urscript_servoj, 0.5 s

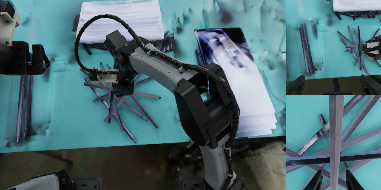R joints 38 122 96 -53 -13 -49, 335 76 58, 1 29 -96, 100 -4 0, 41. L joints 13 78 97 -83 7 10, 280 272 304, 45 -3 -89, 1 -100 3, 93. Camera 3 -1 709, 43 -1 -90, 0 -100 1
servoj([0.6545, 2.1313, 1.6699, -0.9182, -0.2279, -0.8571]) # right
rq_move(143) # right
servoj([0.2208, 1.3572, 1.7013, -1.4565, 0.1248, 0.1774]) # left
rq_move(0) # left

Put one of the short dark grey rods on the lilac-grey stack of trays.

servoj([0.6557, 2.1295, 1.6448, -0.8967, -0.2201, -0.8330]) # right
rq_move(145) # right
